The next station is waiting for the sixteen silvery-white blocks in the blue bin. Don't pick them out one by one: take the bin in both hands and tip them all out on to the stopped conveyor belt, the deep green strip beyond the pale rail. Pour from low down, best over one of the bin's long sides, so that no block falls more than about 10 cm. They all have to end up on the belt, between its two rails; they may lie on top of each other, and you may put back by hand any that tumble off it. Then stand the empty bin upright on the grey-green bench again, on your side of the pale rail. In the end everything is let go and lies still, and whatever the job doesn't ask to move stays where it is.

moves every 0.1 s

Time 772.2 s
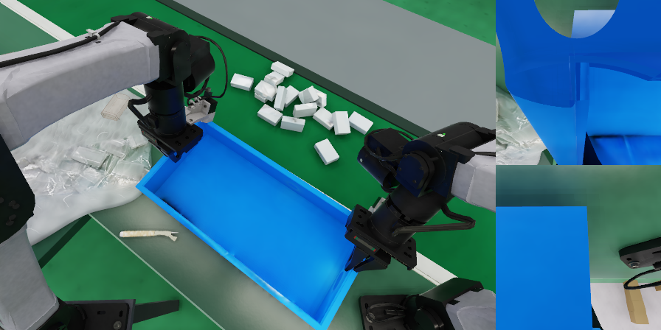C565 R547622261467582452582499442004 L466623313488598483581500441004

L497499498
L498499499
R501500502 L498499499
R501500502 L498499500
R501500502 L498499500
R501500502 L498499500
R501500502 L498499500
R501500502 L498499500
R501500502 L498499500
R501500502 L498499500
R501501502 L498499500
R500505502500501499497 L498504500499500501496
R500510502499501500497 L498509500498501502496
R500514502 L498513500497501502496
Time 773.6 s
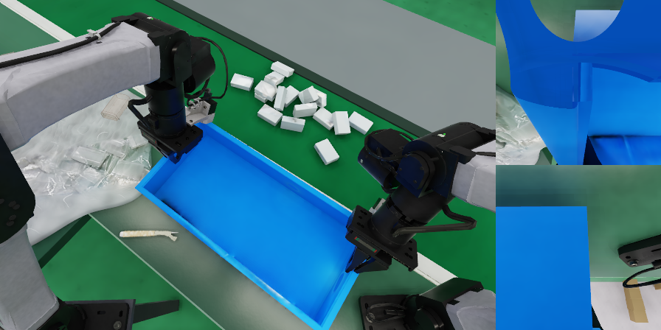C565 R547622261467581452582499442004 L466623313487598482581500442004

R500518502498501501497 L497517500497501503496
R500519502497501501497 L498519499496501503496
R501519502497501501497 L499519500496501502496
R501516502 L500516502497501502496
R502514503 L500514502
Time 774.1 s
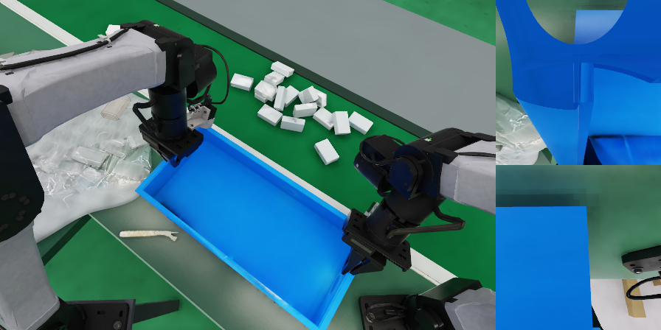C565 R546625260466579449582499443004 L466626312485597479581500442004

R502512503500501500540 L500512502499501501540
R502510503500500500540 L501511503499501500540
R502510504500501500534 L501511502498502500532
R501509506501501500509 L503511501498503499507
R501510507501501500505 L503511501497503498500
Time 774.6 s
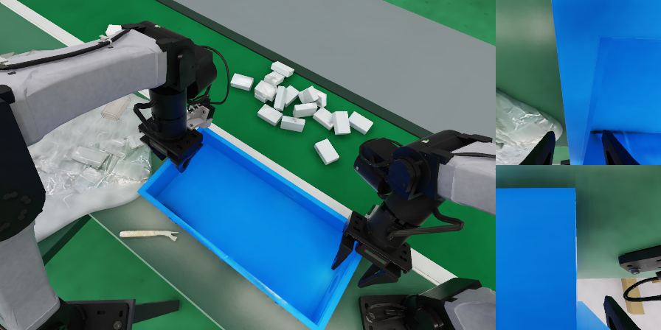C565 R547626259467578447582497443048 L465626312483596480582503443049

R500509507 L504511501498503498500
R498507508503501501500 L504509501498503498500
R498505508504501501500 L504505501499503497500
R498495506503500501500 L503494501
R499486504 L503485500
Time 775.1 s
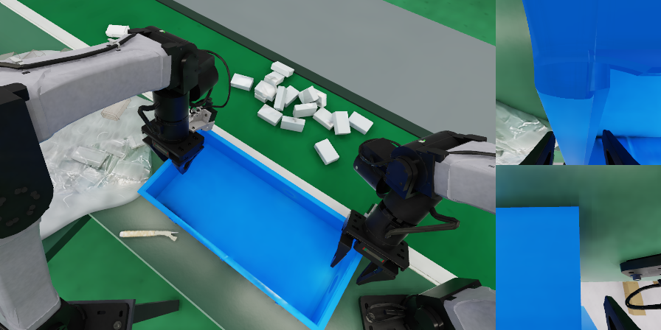C565 R547628260466579448582497443048 L465629313482596479581502441049

R499471503507504499500 L502470500503500496500
R499456504513508498500 L501456500506499494500
R502446507518512497522 L494444500508499492521
R506444507517514495522 L488433501511499490521
R512452509514516493534 L477434505513500489532
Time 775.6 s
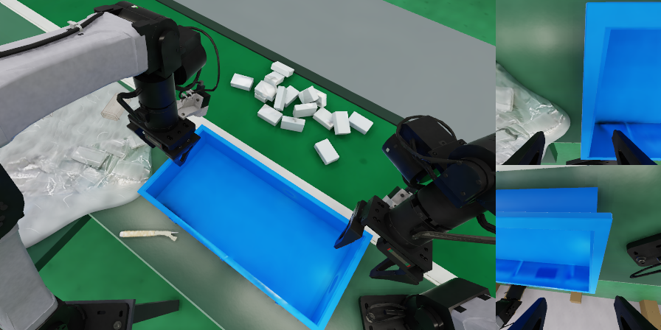C565 R547614265461587470576512437068 L463620314487598485581502441069

R516460513514516492524 L469442505513500489522
R516472513512514493513 L471459503510501491512
R514480511509512495500 L478474499506502493500
R510486509507509496500 L488484497504503494500
R507488508507507497500 L494488498504503494500
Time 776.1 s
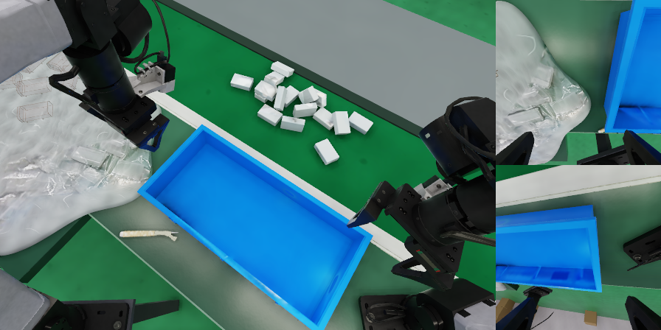C565 R552606269465593487568516428090 L451607317495600496582502443091

R505487509507506498500 L495486499505502494500
R504486509508505499500 L497483502507502494500
R504486510508505500500 L497483503507501494500
R504486510508505500500 L498484503507501494500
R503487510508505500500 L499485503507501494500
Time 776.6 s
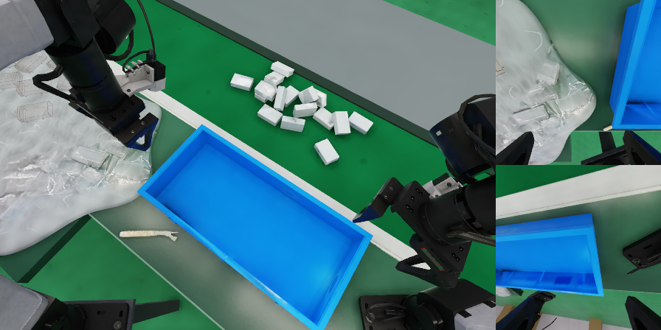C565 R554605270466594492565517426090 L447607318497600497581501442091

R501487508507503500500 L501486502507501495500
R500488507506503501500 L504486501506501495500
R499488507506502501500 L505486501506500496500
R499488507506502501500 L505486501506500496500
R499488507506502501500 L505486501506500496500
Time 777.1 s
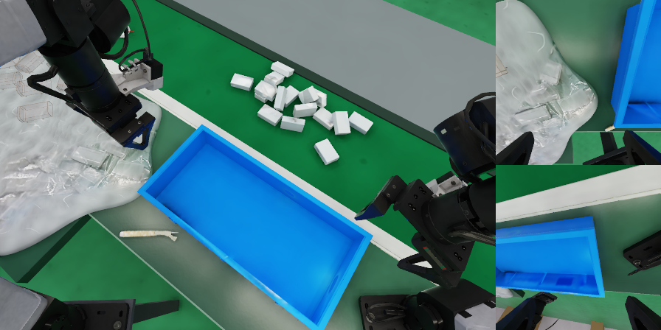C565 R554604271466594495564519426090 L447605318498600499581501441091

R499490506505502501500 L504488501505500496500
R499495503 L503493500503500497500
R499498501 L502499500
L501502500
hold
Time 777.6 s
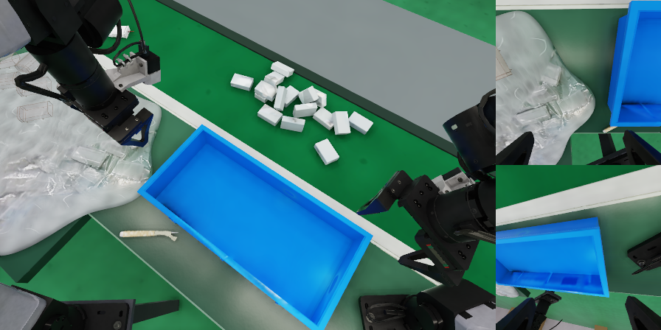C565 R554602272466594499562522425090 L448603318501600503581501441091

hold
hold
hold
hold
hold
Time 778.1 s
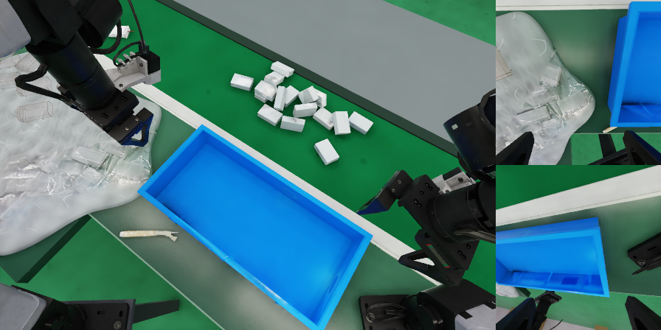C565 R554602272466594499562522425090 L448603318502600503581501441091

hold
hold
hold
hold
hold
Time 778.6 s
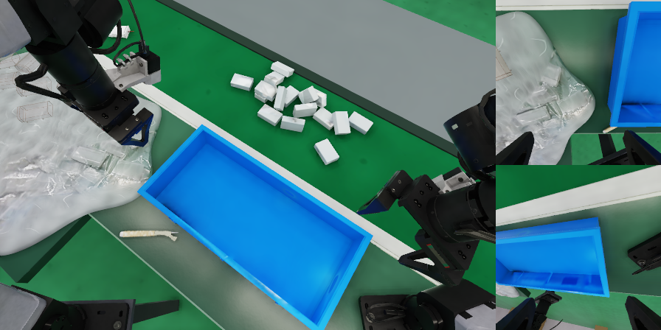C565 R554602272466594499562522425090 L448603318502600503581501441091

hold
hold
hold
hold
hold
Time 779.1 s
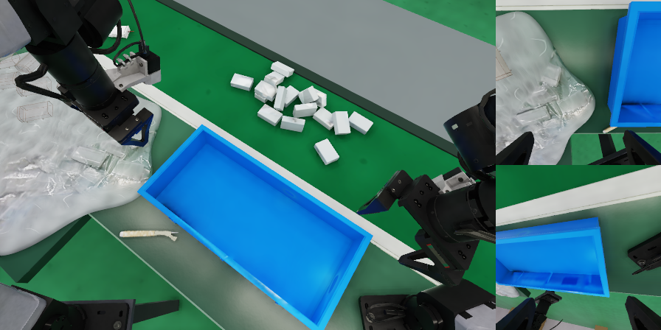C565 R554602272466594499562522425090 L448603318502600503581501441091

done
